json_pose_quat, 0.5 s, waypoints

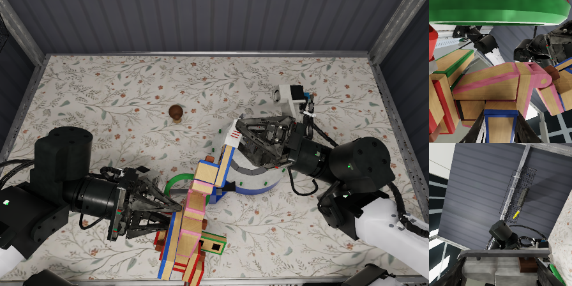R 243 -44 320, 26 93 24, 31 15 -94, 68. L 125 63 251, -19 -96 -20, 61 -28 74, 31. Camera 3 4 709, 49 -2 -87, -1 -100 2
{"right": {"position": [0.243, -0.044, 0.320], "rotation": [0.759, -0.617, 0.005, -0.209], "gripper": 0.068}, "left": {"position": [0.125, 0.063, 0.251], "rotation": [0.567, 0.749, 0.199, -0.278], "gripper": 0.031}}

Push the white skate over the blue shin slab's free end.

{"right": {"position": [0.244, -0.046, 0.319], "rotation": [0.761, -0.613, 0.005, -0.215], "gripper": 0.084}, "left": {"position": [0.117, 0.065, 0.241], "rotation": [0.549, 0.745, 0.217, -0.310], "gripper": 0.000}}
